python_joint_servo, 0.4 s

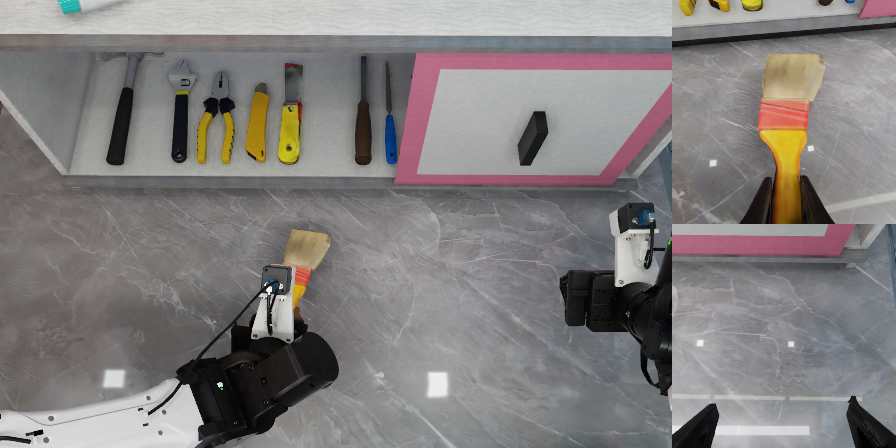R joints -14 57 38 -36 -8 -12, 262 -345 121, 57 0 -82, 0 -100 0, 92. L joints -64 83 37 -6 -38 -45, 233 62 76, 75 -13 -65, -15 -99 3, 21. Camera -1 -9 879, 42 1 -91, 0 -100 -1
right.servo_j([-0.244, 0.988, 0.662, -0.627, -0.138, -0.210])
right.gripper.move(0.092)
left.servo_j([-1.123, 1.450, 0.646, -0.108, -0.655, -0.781])
left.gripper.move(0.021)

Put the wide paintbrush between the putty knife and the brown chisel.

right.gripper.move(0.093)
left.servo_j([-1.072, 1.432, 0.726, -0.201, -0.615, -0.708])
left.gripper.move(0.000)
